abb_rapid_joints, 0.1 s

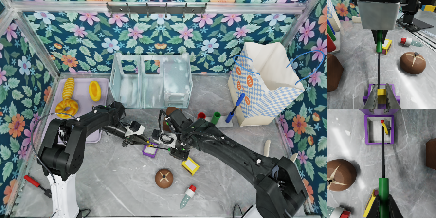R joints 39 98 74 -52 -5 -30, 271 -63 96, 11 21 -97, 94 -34 3, 14. L joints -15 122 80 -53 74 98, 308 56 88, -31 -90 -30, -94 33 0, 13. Camera -5 -2 853, 53 -1 -85, 0 -100 1
T_ROB_R: MoveAbsJ [39.5,98.3,74.1,-51.9,-5.4,-29.6], vmax, fine, tool0;
T_ROB_R: g_MoveTo 14.5;
T_ROB_L: MoveAbsJ [-15.5,122.3,79.7,-53.1,73.9,98.2], vmax, fine, tool0;
T_ROB_L: g_MoveTo 12.7;

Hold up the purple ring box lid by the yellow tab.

T_ROB_R: MoveAbsJ [35.3,102.2,78.0,-59.1,-15.7,-26.9], vmax, fine, tool0;
T_ROB_R: g_MoveTo 0.0;
T_ROB_L: g_MoveTo 0.0;
